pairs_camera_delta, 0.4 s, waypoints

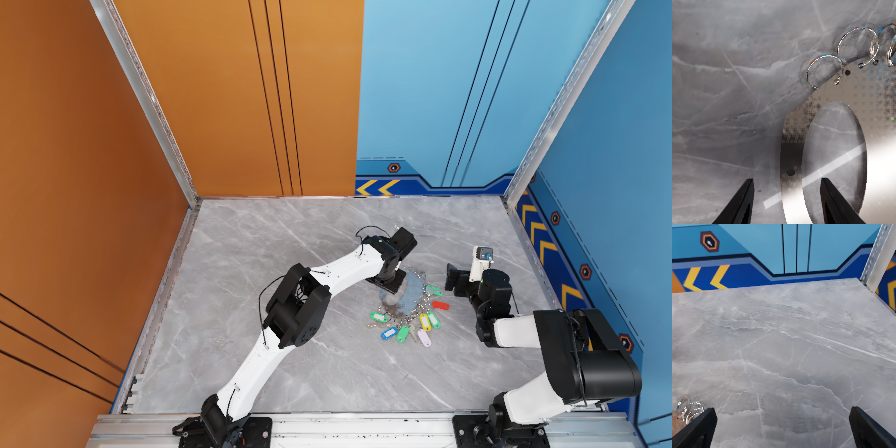R 367 125 948, 6 -46 89, 100 8 -2, 94. L 146 174 991, 17 43 89, 84 41 -36, 48. Camera 896, -1 -65 -76

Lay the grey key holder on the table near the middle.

R: position x=+0 y=+0 z=+0 | L: position x=+4 y=+4 z=+16 rotation rx=+1.4 ry=-0.7 rz=-1.1 grip=-1
